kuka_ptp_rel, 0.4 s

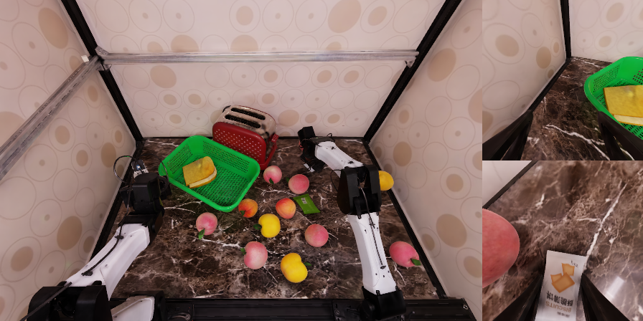R joints 16 150 128 -49 28 57, 575 -282 15, 35 -41 -84, -78 -63 -2, 51. L joints 0 70 34 8 -28 -6, 360 389 177, 77 48 -42, 47 -87 -14, 91. Camera -54 62 800, 64 0 -77, 0 -100 0

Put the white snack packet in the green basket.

R: PTP_REL {A1 1.02, A2 -4.24, A3 1.32, A4 -5.19, A5 -0.08, A6 -0.71}
R: GRIP(47.2)
